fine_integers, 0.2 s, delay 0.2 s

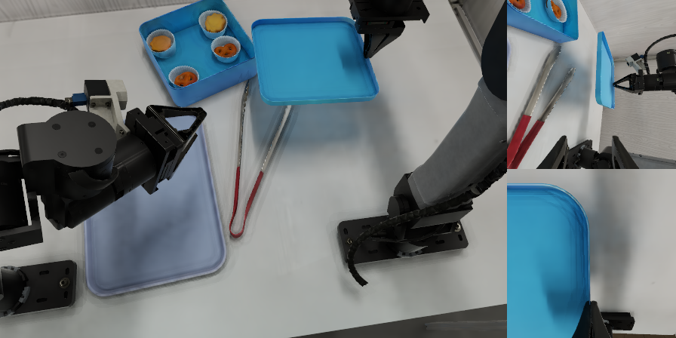R 279 -296 139, -10 6 -99, -5 -100 -5, 2. L 152 -7 183, 61 -69 -39, 12 -41 91, 42. Camera -100 -52 597, 40 -6 -92, -14 -99 0
27939,-29637,13917,-30820,682,1578,173,15201,-729,18250,19453,5404,5798,4241

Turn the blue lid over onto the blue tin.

26845,-24463,16238,-29888,129,2226,0,15144,-3520,20178,16720,6954,5596,4105
